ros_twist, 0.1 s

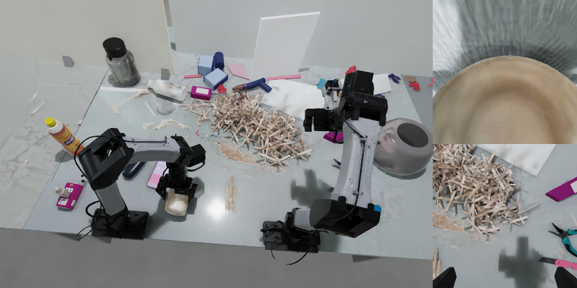R 280 -350 311, 46 2 -89, 3 -100 0, 95. L 89 114 46, -44 5 -90, -10 -100 -1, 94. Camera -190 -44 940, 51 3 -86, 7 -100 1

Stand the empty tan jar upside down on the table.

right_twist: {linear: {x: 0.000, y: 0.000, z: 0.000}, angular: {x: 0.00, y: 0.00, z: 0.00}}
right_gripper: {position: 0.095}
left_twist: {linear: {x: -0.013, y: -0.002, z: 0.004}, angular: {x: -0.07, y: -0.70, z: 0.00}}
left_gripper: {position: 0.095}
